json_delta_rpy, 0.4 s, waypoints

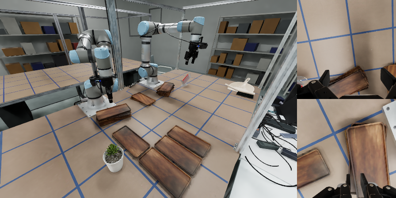R 294 -377 188, 0 0 -100, -91 40 0, 22. L 505 267 354, -6 -4 -100, -12 -99 5, 87. Camera 958 -691 592, -61 62 -50, 72 70 0

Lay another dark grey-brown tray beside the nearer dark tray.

{"right": {"position": {"x": 0.2, "y": 4.6, "z": -113.8}, "rotation": {"roll": -0.1, "pitch": -0.1, "yaw": 8.3}}, "left": {"position": {"x": 0.0, "y": 0.0, "z": 0.1}}}
